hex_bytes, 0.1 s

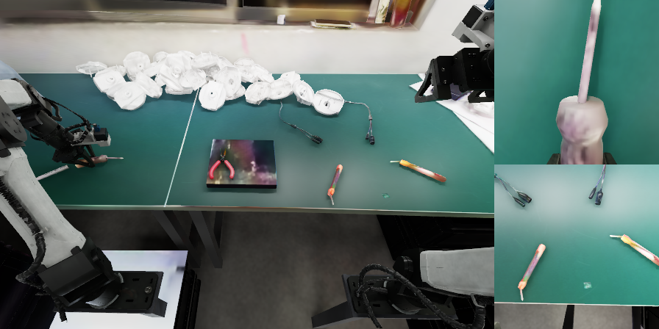R 364 241 352, 1 87 49, 100 0 -2, 94. L -495 532 450, 24 97 6, 26 0 -97, 25. Camera 547, -1 78 63, 100 1 0

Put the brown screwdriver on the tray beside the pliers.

80080080080080080000080080C7CA800800800FFF
